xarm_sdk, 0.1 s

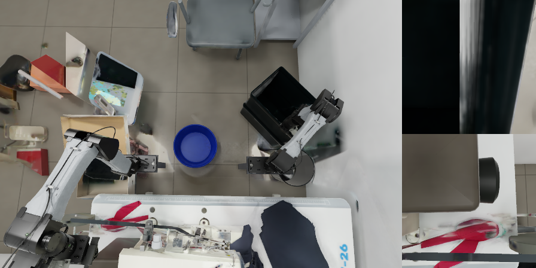R 272 -361 1032, 48 -2 -88, -2 -100 2, 92. L -242 505 405, 3 -1 -100, 70 -71 3, 16. Camera 18 -6 1705, -16 0 -99, -2 100 0
right.set_servo_cartesian([272.2, -361.4, 1032.3, 179.0, -28.6, -0.7])
right.set_gripper_position(850)
left.set_servo_cartesian([-241.5, 505.3, 404.5, 178.5, -0.8, 44.5])
left.set_gripper_position(151)

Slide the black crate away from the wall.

right.set_servo_cartesian([272.2, -361.4, 1032.5, 179.0, -28.6, -0.6])
left.set_servo_cartesian([-243.9, 511.2, 404.7, 177.9, -0.7, 49.4])
left.set_gripper_position(0)
